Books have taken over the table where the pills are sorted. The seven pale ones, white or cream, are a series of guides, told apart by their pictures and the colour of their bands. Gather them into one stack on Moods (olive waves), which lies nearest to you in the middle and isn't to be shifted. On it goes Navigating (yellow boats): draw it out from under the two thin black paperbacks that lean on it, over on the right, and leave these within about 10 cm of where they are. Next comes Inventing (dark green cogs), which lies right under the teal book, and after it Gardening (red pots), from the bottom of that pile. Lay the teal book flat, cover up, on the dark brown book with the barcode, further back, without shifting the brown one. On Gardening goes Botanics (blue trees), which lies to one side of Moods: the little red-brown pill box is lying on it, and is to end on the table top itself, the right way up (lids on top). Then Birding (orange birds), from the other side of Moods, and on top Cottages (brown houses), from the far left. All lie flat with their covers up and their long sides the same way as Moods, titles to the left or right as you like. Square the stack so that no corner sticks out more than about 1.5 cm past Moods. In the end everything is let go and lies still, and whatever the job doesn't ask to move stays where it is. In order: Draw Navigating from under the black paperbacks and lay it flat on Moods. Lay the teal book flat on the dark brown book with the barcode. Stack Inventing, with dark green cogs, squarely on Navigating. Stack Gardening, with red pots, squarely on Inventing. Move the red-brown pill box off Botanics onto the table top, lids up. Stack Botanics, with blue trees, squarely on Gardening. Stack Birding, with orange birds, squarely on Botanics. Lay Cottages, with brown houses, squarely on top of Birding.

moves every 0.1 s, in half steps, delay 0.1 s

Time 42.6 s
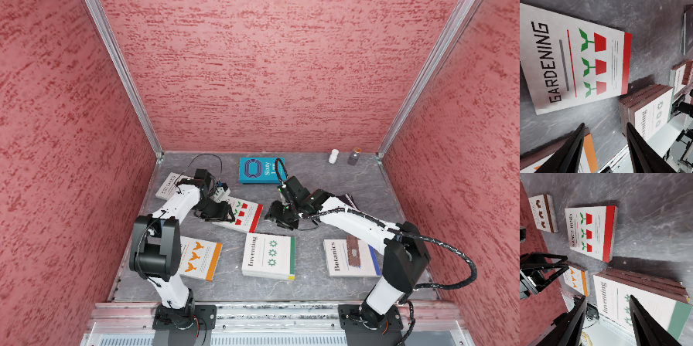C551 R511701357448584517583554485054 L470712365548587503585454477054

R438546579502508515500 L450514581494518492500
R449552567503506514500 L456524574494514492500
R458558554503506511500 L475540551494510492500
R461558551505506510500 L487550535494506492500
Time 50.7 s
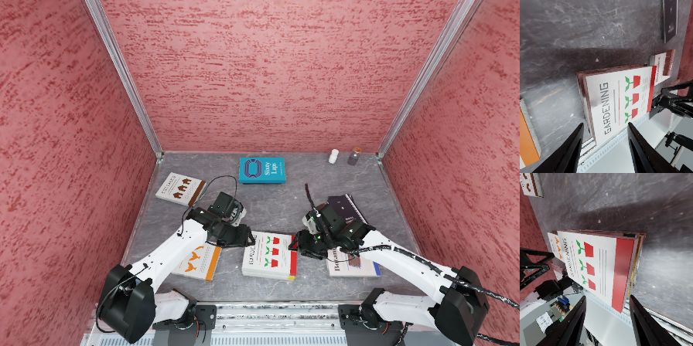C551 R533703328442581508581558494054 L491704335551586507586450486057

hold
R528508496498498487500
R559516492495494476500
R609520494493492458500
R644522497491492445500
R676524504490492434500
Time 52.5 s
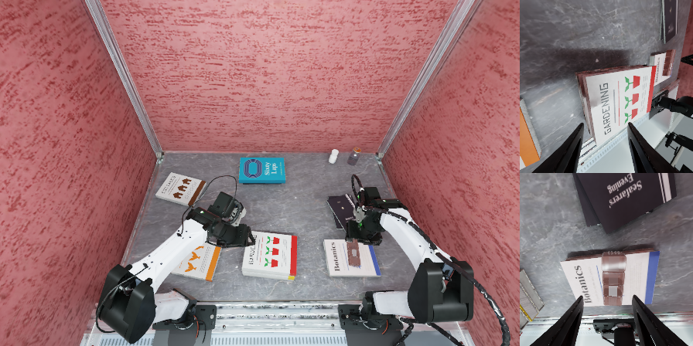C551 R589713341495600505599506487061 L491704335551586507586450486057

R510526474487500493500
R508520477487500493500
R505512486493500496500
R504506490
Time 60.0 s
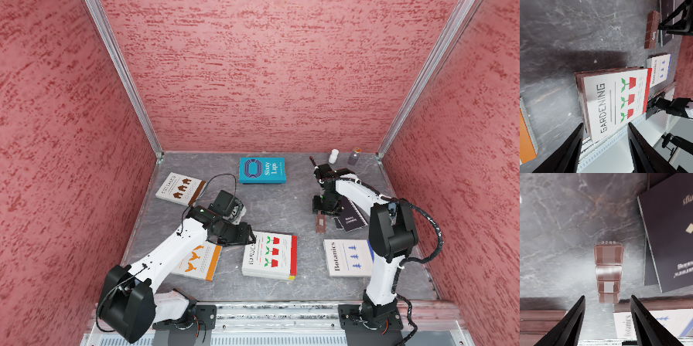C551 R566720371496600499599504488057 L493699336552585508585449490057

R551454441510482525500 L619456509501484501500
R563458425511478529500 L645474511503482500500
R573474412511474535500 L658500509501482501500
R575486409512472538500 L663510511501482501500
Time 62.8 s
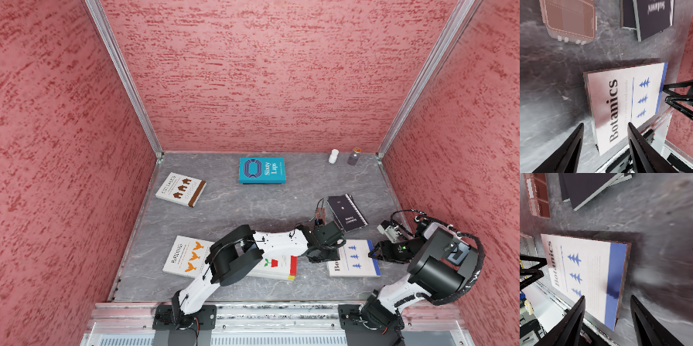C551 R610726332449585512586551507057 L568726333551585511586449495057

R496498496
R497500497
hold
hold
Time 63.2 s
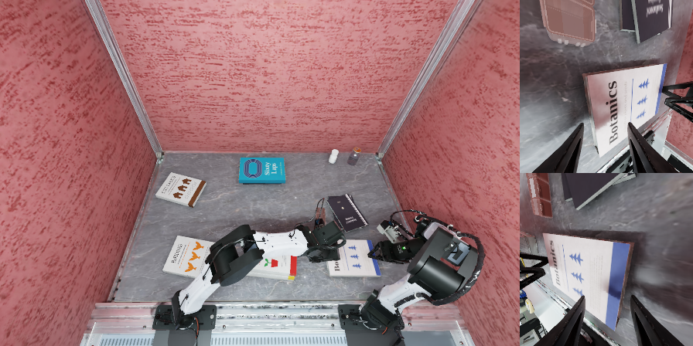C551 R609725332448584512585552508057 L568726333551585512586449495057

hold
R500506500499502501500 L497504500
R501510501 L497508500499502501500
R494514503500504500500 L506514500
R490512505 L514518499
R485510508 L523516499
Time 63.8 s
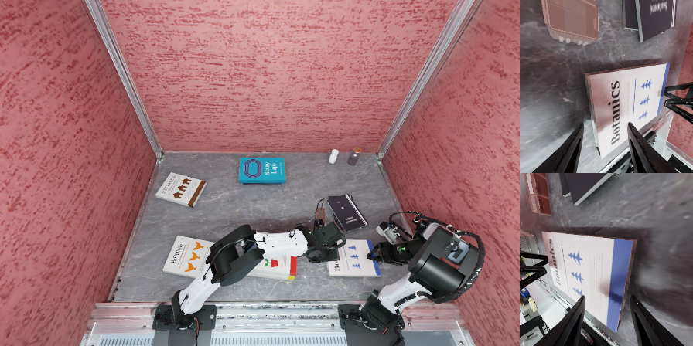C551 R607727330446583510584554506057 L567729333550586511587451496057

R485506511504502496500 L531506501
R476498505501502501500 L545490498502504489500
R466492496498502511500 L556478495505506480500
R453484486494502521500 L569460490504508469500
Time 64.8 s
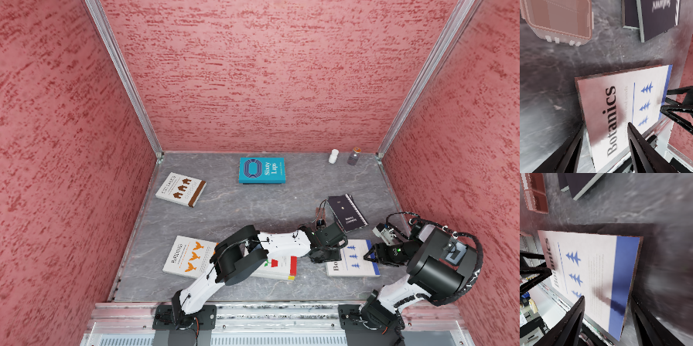C551 R605727330447584510585553505058 L570729334550586512587450495056

R386346474483512539500 L529284489508516459500
R387334481487516537500 L525248493511518453500
R395334488489518536500 L524228492512518449500
R385348498492522533500 L508244491512522449500
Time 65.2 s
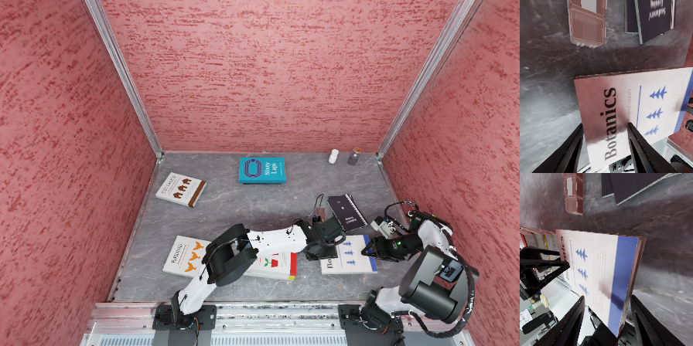C551 R597711329446584509584554504058 L562719333545588511589455496057

R377362507496524531500 L491266486510524447500
R352398516500522530500 L465300485512528446500
R335424525506522532500 L448330482513530444500
R317440533511520535500 L430370476511532450500
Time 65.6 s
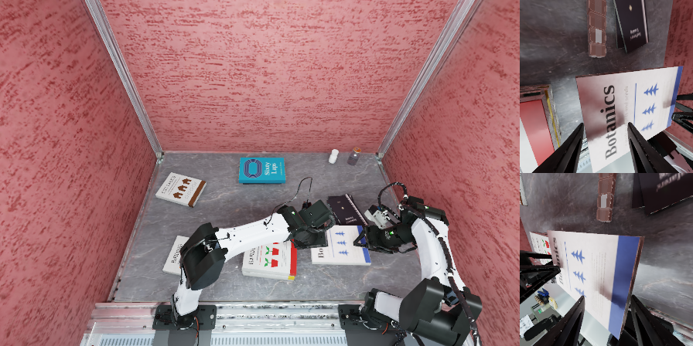C551 R584696330449585511586551502058 L549701335548587512588453493057

R314444543517520535500 L424394476509534454500
R304440551519518536500 L422408475509536457500
R300432561523518537500 L421416474509538457500
R292420564527518541500 L420420475511538458500
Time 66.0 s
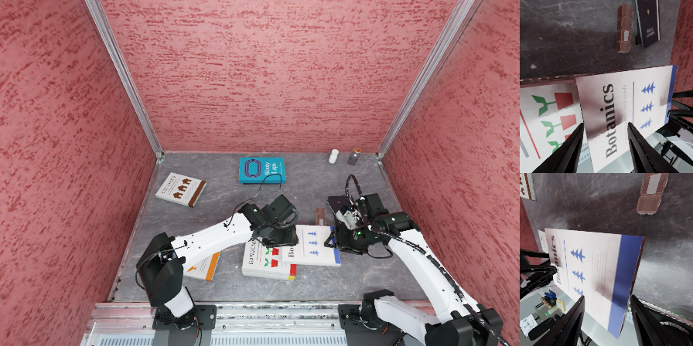C551 R556695328448585509585552501058 L520698334547588509588453491057

R285408566532516545500 L418424477511538458500
R292412564535512548500 L433436484514532458500
R298406567539508552500 L444452490512528460500
R340424568541506553500 L486482492511524464500
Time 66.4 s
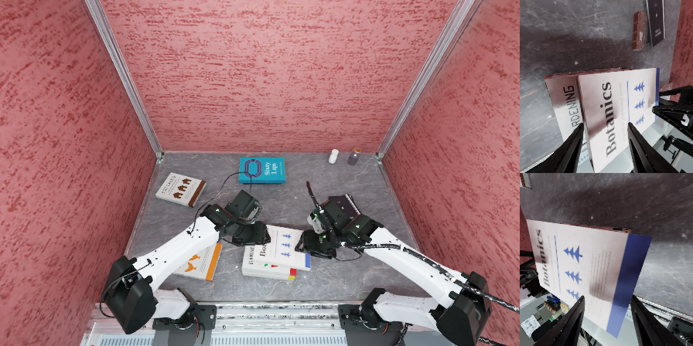C551 R536699326450587506587550498058 L501696334551586510586451488057

R377442566540502551500 L521504495510522466500
R408442565540502551500 L546504488506522467500
R419444559537498548500 L555492488504520466500
R424436553534498542500 L553470492506518467500
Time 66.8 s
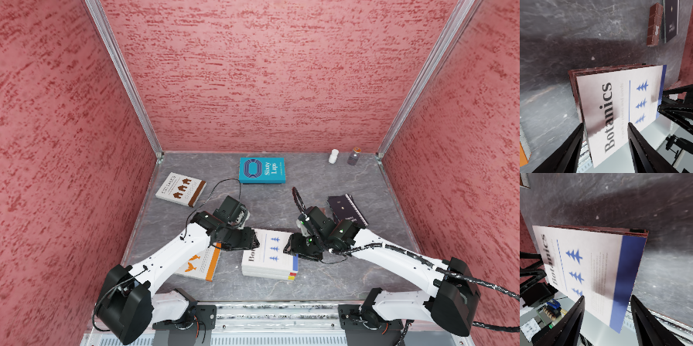C551 R529705327450586508586551498058 L494705333550586508586451487057

R431432548530498538500 L551464492504518469500
R447448543527500530500 L536474493502514477500
R463464540522504520500 L522486493501510484500
R485478535517506511500 L507494490498506493500
R504492528514508502500 L491502486496504499500
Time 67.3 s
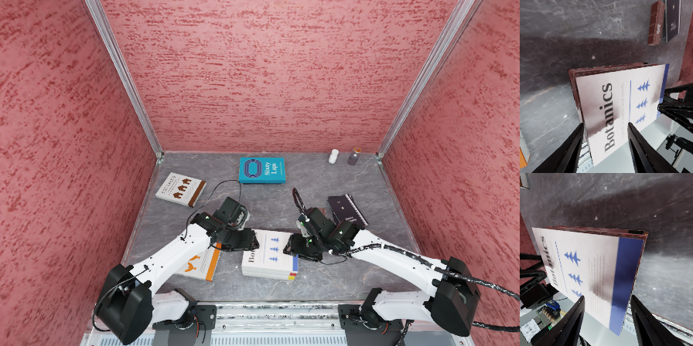C551 R529706327450586509586551498058 L494706333550586508586451487057

R517484523513506501500 L478494485494504500500
R526476519513506501500 L470486483493504502500
R515444525517506505500 L474460490496504499500
R500418530522504509500 L490434496500504494500
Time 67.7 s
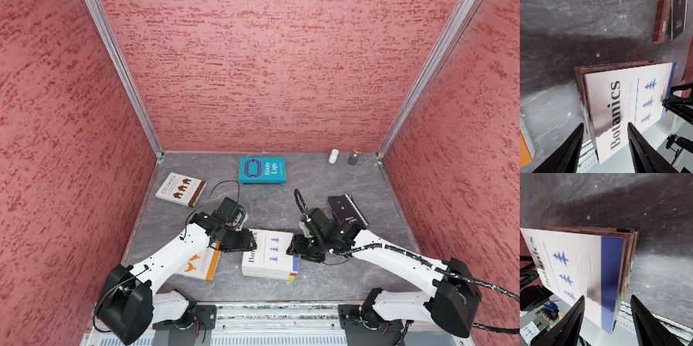C551 R533707327452588508588548495058 L491707332548588506588453488057

R489424533522504512500 L501432499504504490500
R482432538523504513500 L506446497504504490500
R487450535522504512500 L501468487500504494500
R487456532520504510500 L501476487498504496500
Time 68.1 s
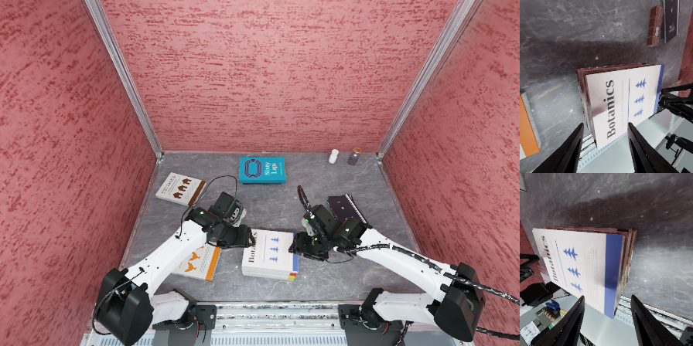C551 R534703326452588508588548496058 L491701333549587507587452488057

R486454533520504510500 L501476490500504494500
R485454535522504512500 L503474494501504493500
R484458532519504512500 L504476496501504493500
R487468526516504509500 L503482497503502494500
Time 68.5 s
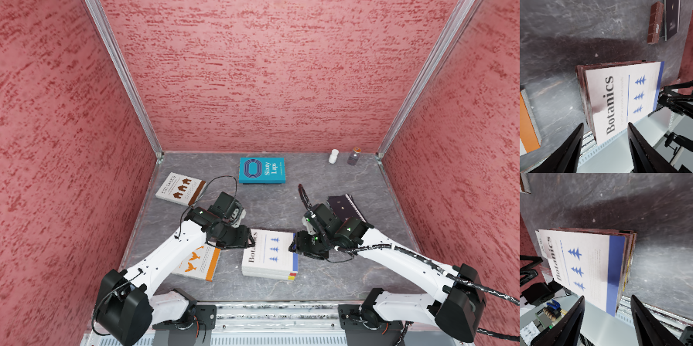C551 R533700327451586511587550497058 L490700332549587506587452487057

R491482519512502505500 L503492497
R492492512506500503500 L500498497
R495498506
hold
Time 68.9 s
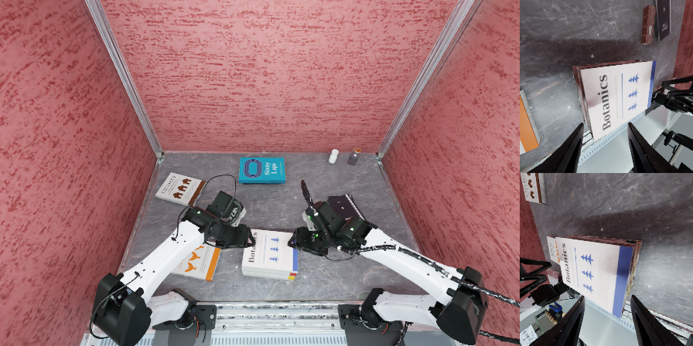C551 R532697330449584516585552499058 L491698332551586507586450486057

hold
hold
hold
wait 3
R496490496494504497500 L484504499503504503500
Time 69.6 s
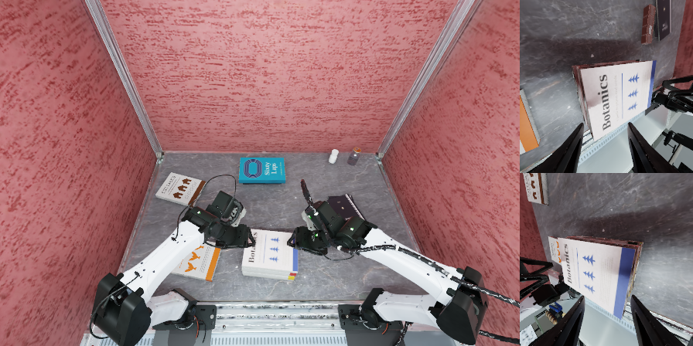C551 R532697330448584516585553499058 L491698332551586507585450486057

R490478493491508498500 L470504497509508502500
R454456493489512498500 L440506491516514504506
R426446492487514499500 L420508484521518506506
R383464488483512501500 L393514481529522507509
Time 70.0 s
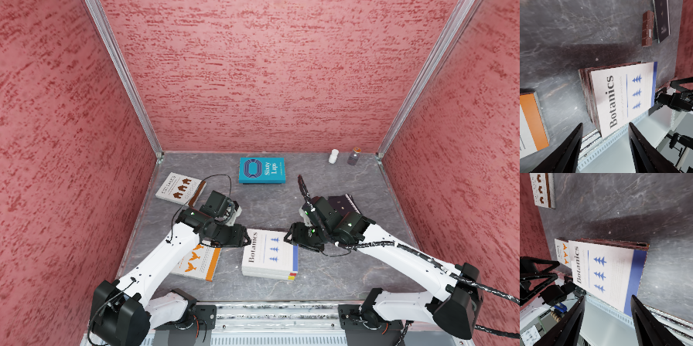C551 R524689332447583516584554497058 L483697333551585513586452481062

R364486489480514501500 L380518480534526507505
R354516485476514497500 L372524483540526507508
R351526485476516497500 L375526483543530507506
R350524489480516498500 L379528487544528508509
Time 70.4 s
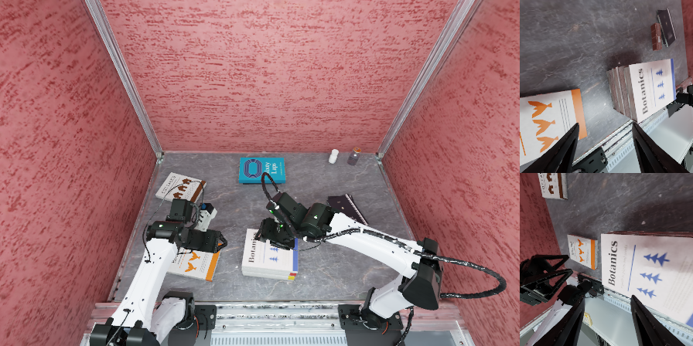C551 R498688330447584509584554492058 L460699334548583530587460473072

R348520491482514499500 L381530491544528508506
R357530493485512502500 L392536493539524508507
R372546494487510502500 L402542497533522506500
R406572493489510500500 L422554496524520503500
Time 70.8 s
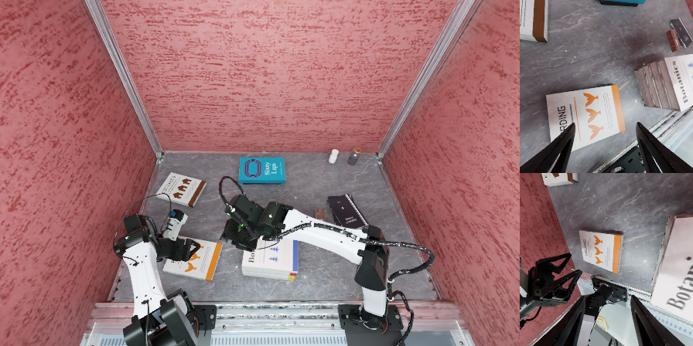C551 R474691330444583506582556487058 L439703334543579544590469468080

R423584498493508502500 L432558500520516502500
R446590499496506502500 L443558502519512503500
R456588500497506503500 L449560505514508502500
R466590499 L462562503511506500500
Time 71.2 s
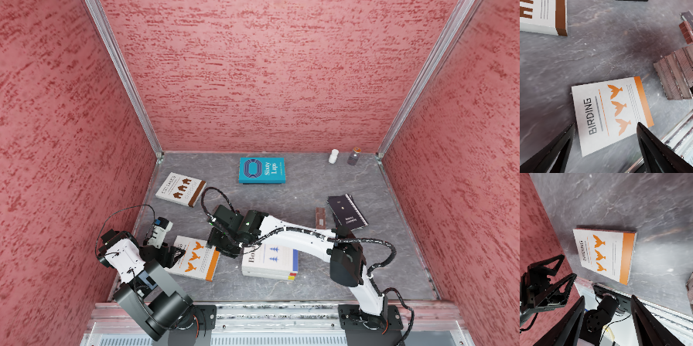C551 R463704330445583504582555483058 L426713333542577548589473464081

R476602494 L473562503508504497500
R487604491497504494500 L492556500505502494500
R495598490495502493500 L506550500504502493500
R502576491497502492500 L518536498502502491500
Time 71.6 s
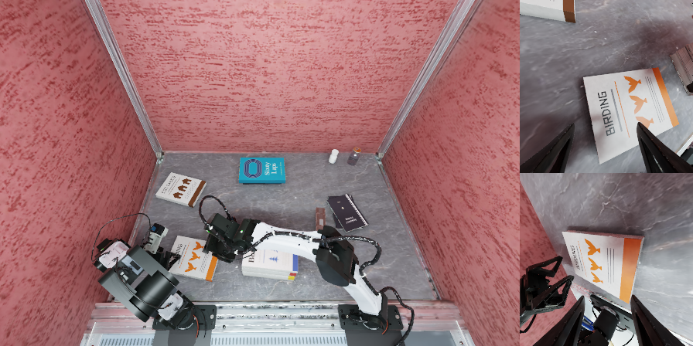C551 R458718330444583503581556482058 L420723333542576549589475463081

R509562490497502492500 L522528496501500487500
R511546491497502494500 L520516496500500489500
R512538490497502494500 L520510496500500489500
R512536490497502492500 L518504498500500489500
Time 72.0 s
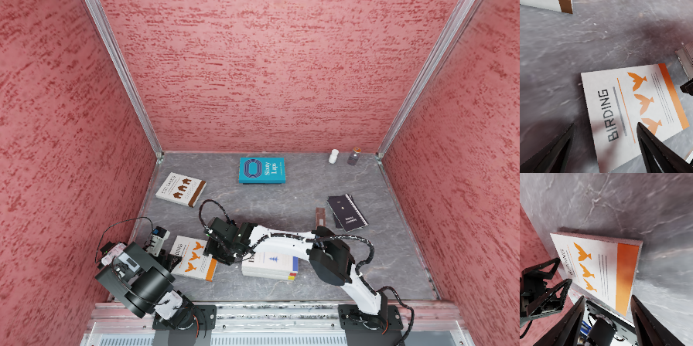C551 R458721330444583503581556482058 L421726333542576549589475463081

R512530490497502492500 L520504496500500489500
R512530490497502492500 L521504495500500489500
R512530490497502492500 L521504495500500489500
R512528490498502493500 L518502495500500489500
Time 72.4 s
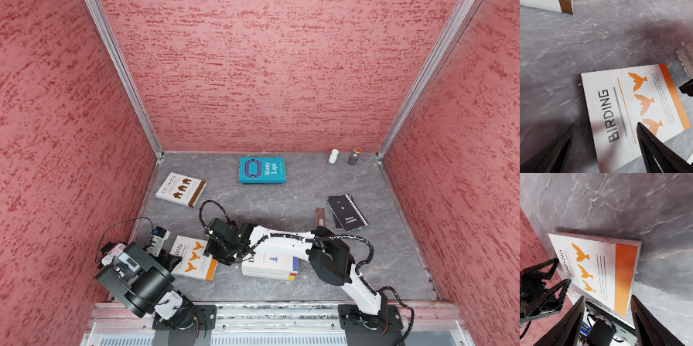C551 R458722330444583503581555482058 L421726333543576549589474463081

R511524491497502494500 L513500498500500492500
R507514495 L510500498
L507498498
R500498503 L506500497
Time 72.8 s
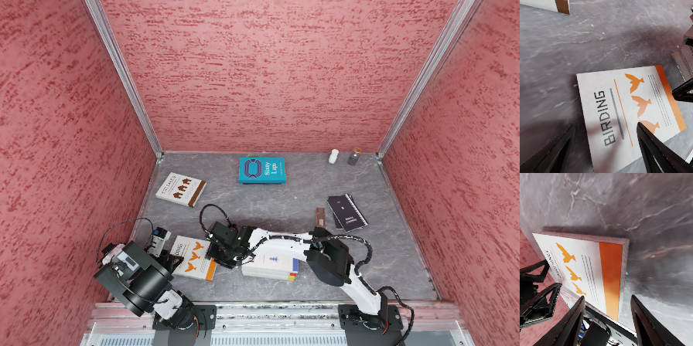C551 R460726328447585502583552481058 L422727333545574550588471463081

R500496503 L503500497
hold
hold
hold
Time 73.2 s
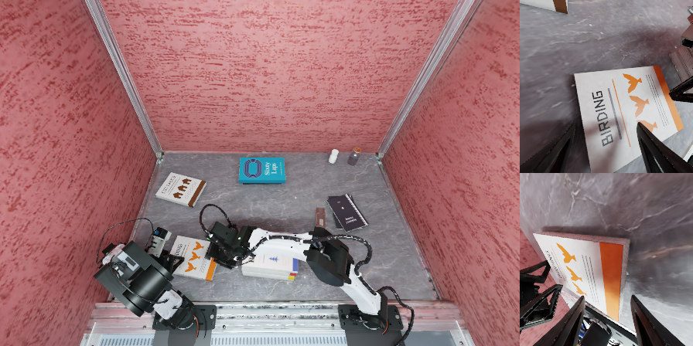C551 R460726328447585502583553480058 L423726333546574549588470463081

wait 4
R497504503 L499504501
R496512504 L497506503
R489518503 L504508501
R485524502 L510510501
R478528504 L517510499
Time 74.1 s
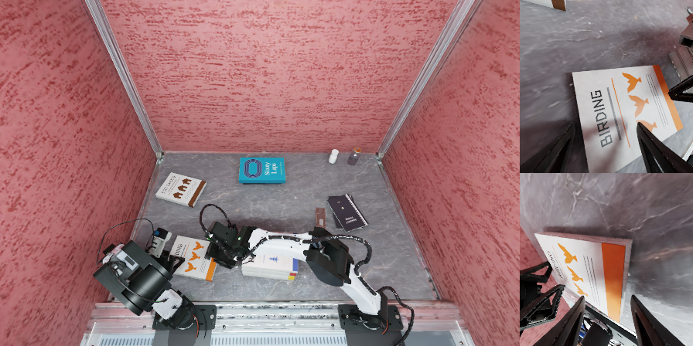C551 R459726328446584503582553480058 L424727332547574549587469463081

R472520507 L517506502
R457498512505500510500 L525500496500500497500
R448486512508498518500 L543498485492502485500
R433466514511498532500 L560494473486502471500
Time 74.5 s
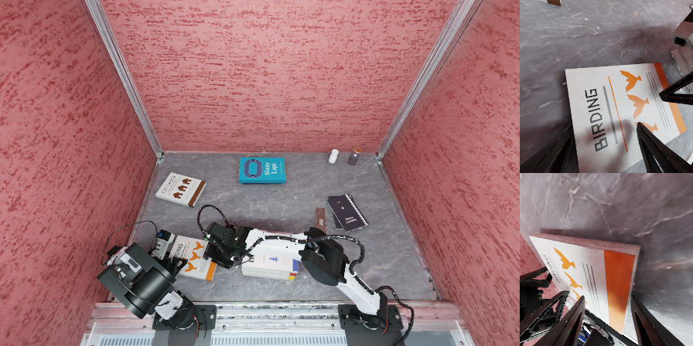C551 R457728329447584502583553480057 L425729332546574550588470463081

R414446516515496543500 L579490461480502460500
R419434515514496540500 L583486460478502458500
R423424516513498539500 L585482458477502457500
R424384515514496540500 L587452458477502454505
R424346512515496543500 L592422459477500451505
R431312510513496539500 L589382459478500453500
R432282509513496539500 L583354462481500456500
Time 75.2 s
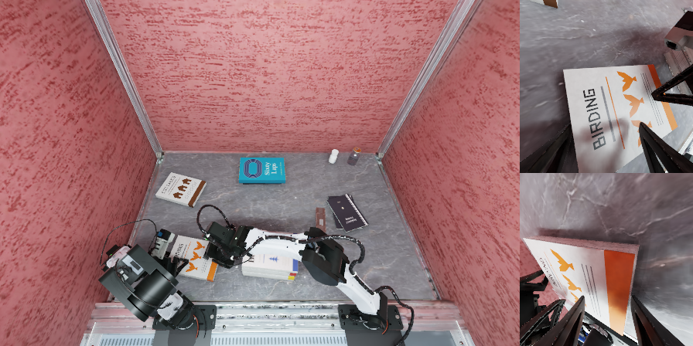C551 R458727329449586502584550480058 L427724331548574548587467464087

R437270507513496539500 L578342466481500458500
R443278502510496536500 L579340467480500457500
R445274504513492542500 L581344471480494457500
R444268508515490549500 L581348477481490458500
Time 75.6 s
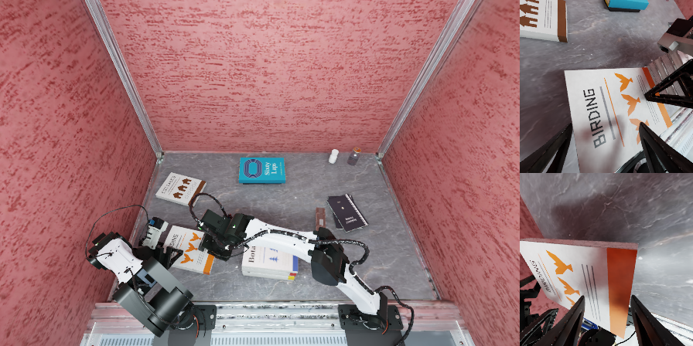C551 R457708330450586503584550480058 L426704331546574549588469464087

R479296511518488554500 L613392484483484463500
R518330513521484557500 L648434487483480463500
R564376507518482549500 L679466488486480462500
R570370504521478554500 L671476497490476469500
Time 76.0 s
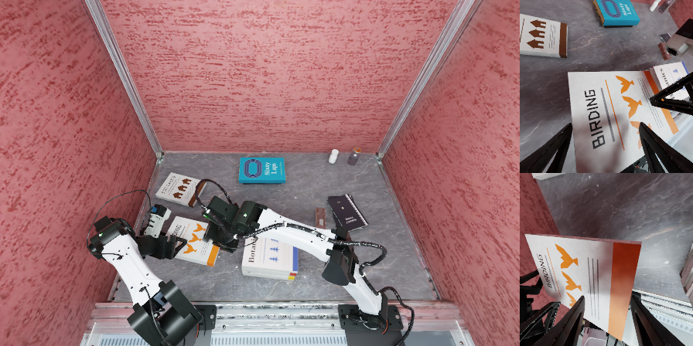C551 R467695330450587503585550481058 L437690333544574550589470466087

R563360509524478560500 L656466516500474473500
R558364507524476560500 L649458533507472474500
R562378503521474557500 L662450540512474473500
R568396500521472551500 L678438549518476468500
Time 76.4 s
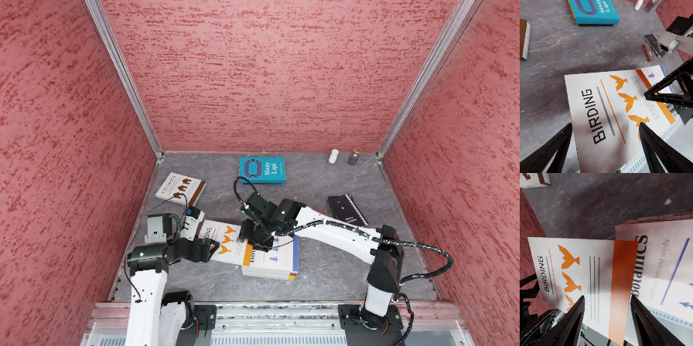C551 R497692330451587501586548483058 L465690330546575547588468465087

R569406498519470550500 L692414548524478459500
R566408499519470550500 L702396549525480449500
R550418505522472550500 L696402544526486448500
R538432505522474550500 L694398540530492443500
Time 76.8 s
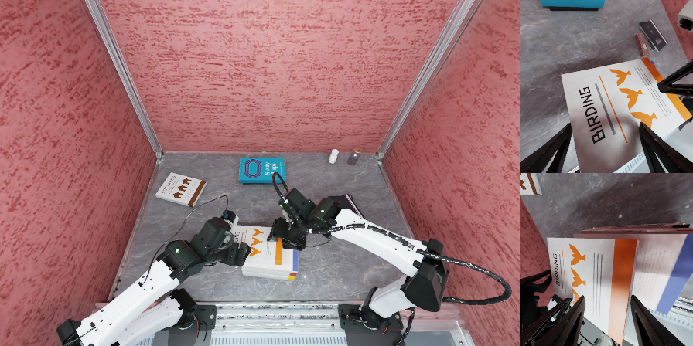C551 R518692331450587502586549485058 L486694328543580543589470466087

R493458505519476547500 L653416537531496442500
R456480506518478546500 L619428536533500441500
R434486504513478542500 L591430537531502442500
R428482502510480542500 L581438531529506448500
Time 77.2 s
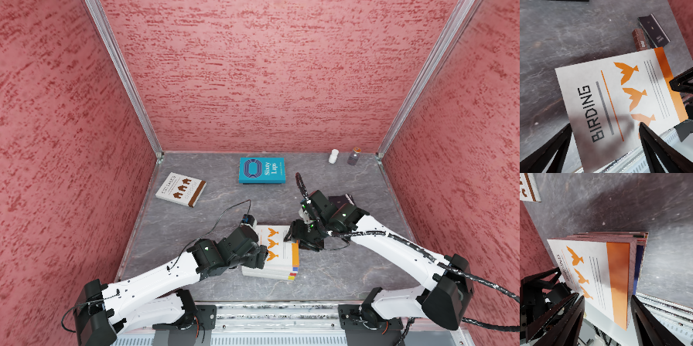C551 R529696331449586504585551487058 L498700328541579545590471468087

R429460506510482539500 L573438521521508457500
R434458504507484536500 L567440513515510463500
R450472498503486527500 L550450513513506471500
R467486494499490518500 L533466517513500480500
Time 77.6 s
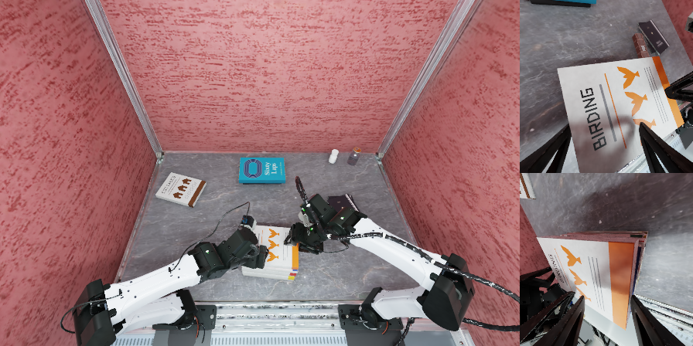C551 R529699330448585503585552487058 L498702330542577548590470469087

R485498486495492509500 L514478518512496490500
R502508480492494500500 L494488519511492497500
R516500477490494499500 L482482519510494498500
R529490475489494498500 L471478517508494500500
R523466481492494500500 L477452519511494497500
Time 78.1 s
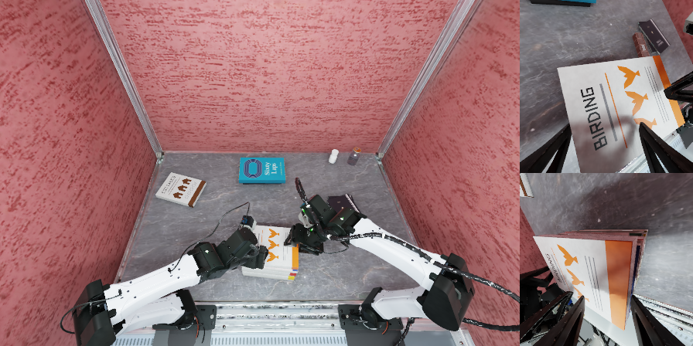C551 R530699330449586502585551487058 L497702329541578547590471469087

R512440487496496504500 L492422523515492492500
R500438489500494508500 L505422524516494488500
R495446490502494510500 L511426526518494486500
R499468486499494507500 L508448524516494488500
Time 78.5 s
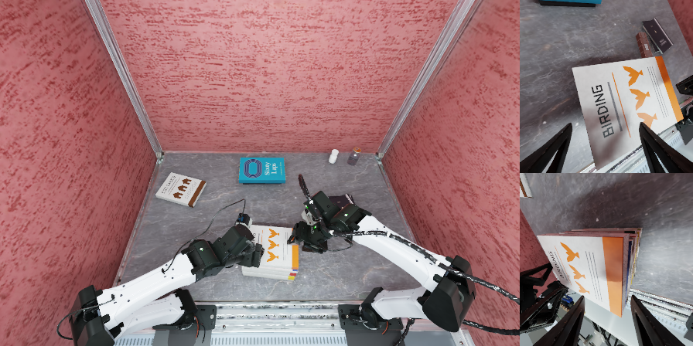C551 R532695330449586502585551487058 L494698329540579547591472469087

R499478486496494504500 L507456522515494489500
R498478487497496506500 L510452525516494488500
R498476490497496506500 L510452525516494488500
R497478492499496504500 L510454525516494488500
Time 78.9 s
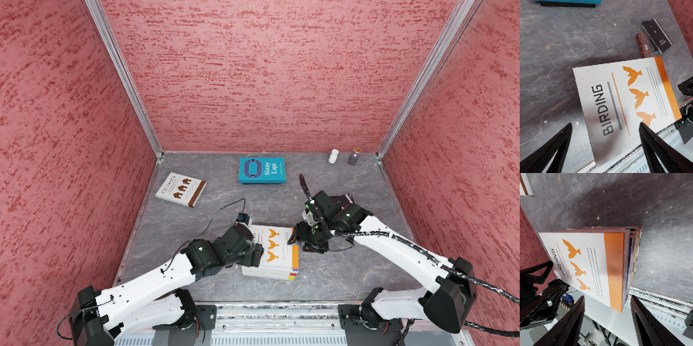C551 R532694329449586500585551486058 L494697329540579547591472470087

R497482494 L508464521514494491500
R498490496 L506478517511496494500
L503488511506496497500
L503494506
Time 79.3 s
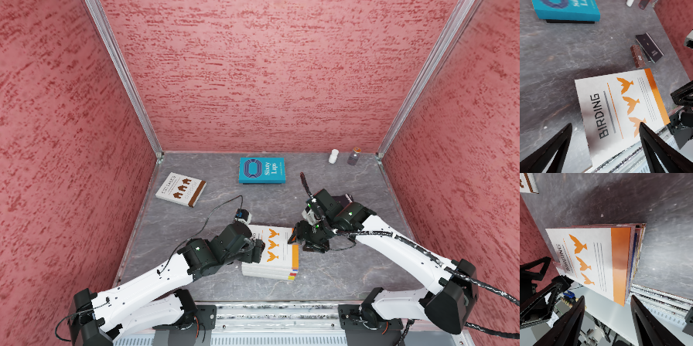C551 R532692328447585499584552487058 L495693332542575552590470470087

hold
hold
hold
hold
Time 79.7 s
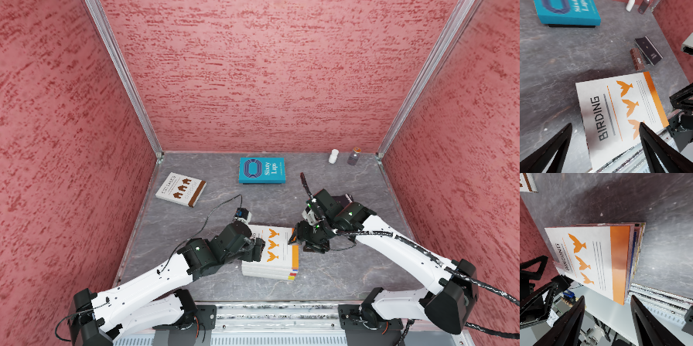C551 R532692328447585499584552487058 L495692332542574553591470470087

hold
hold
L501504499
hold
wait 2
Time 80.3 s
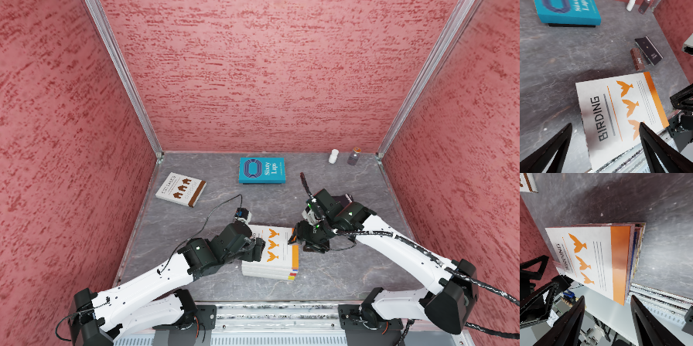C551 R532692328447585499584552487058 L495692332542574553591470471087

hold
R499496504 L489502500500518508500
R497490506 L476502502499534518500
R492478514501504499500 L445496528503548530491
R488472519501504496500 L423492543504558537491
R476470535503508494500 L395498567505560545486
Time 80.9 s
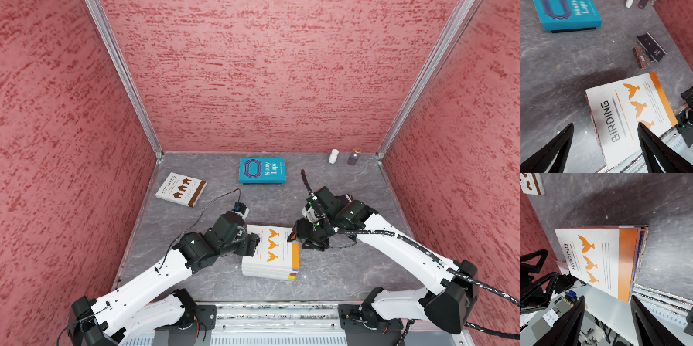C551 R531688329446584501583554489058 L489691338541576551590477463081

R467472548505510494500 L383508574505566551490
R452482562507512495500 L375520580501566552485
R442490572510514495500 L373524582498566552490
R437504581510516495500 L375524580497564551486
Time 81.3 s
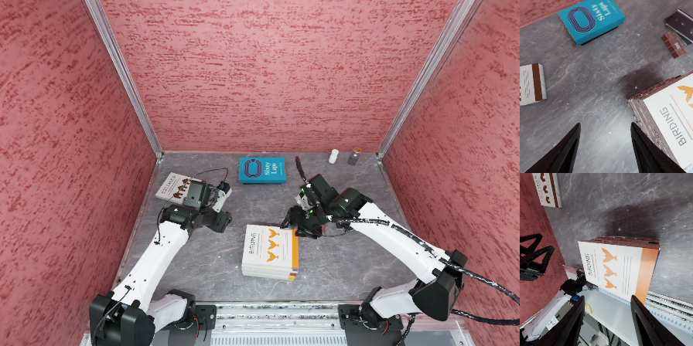C551 R524681337445583506583555489058 L466690357529583547586500449063

R432510586514516497500 L376522582496564548491
R429514589515516498500 L375522580495562547486
R429514589515516498500 L373522582493560546490
R427514591517516499500 L372522581492558547486
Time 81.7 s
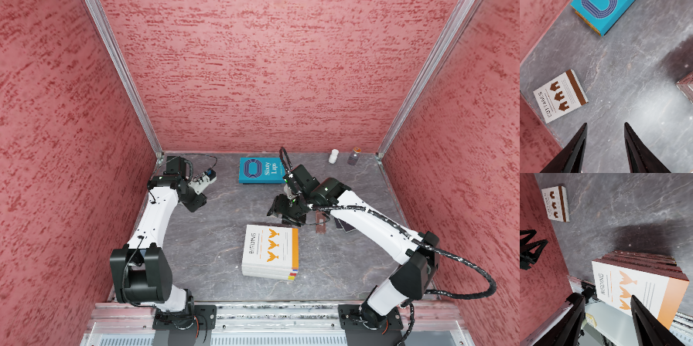C551 R513682349447584513583555487058 L444692376517589542570519431045

R429514592517516499500 L370524579489554547490
R429516589517516499500 L369524578489552547486
R429516589517516499500 L369526575486552547490
R429520589516514501500 L369528575486550544486
